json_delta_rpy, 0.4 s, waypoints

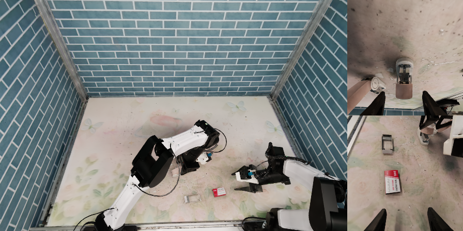R 178 -198 63, 10 78 -61, 98 3 19, 56. L 251 28 54, -9 37 -93, -97 -25 -1, 52. Camera -142 87 880, 64 -3 -77, -3 -100 2

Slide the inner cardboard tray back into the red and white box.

{"right": {"position": {"x": -9.6, "y": 23.8, "z": -3.4}, "rotation": {"roll": 3.5, "pitch": 6.0, "yaw": 4.8}}, "left": {"position": {"x": 0.8, "y": -0.2, "z": 21.5}, "rotation": {"roll": -15.2, "pitch": -4.4, "yaw": 0.5}, "grip": 0.57}}
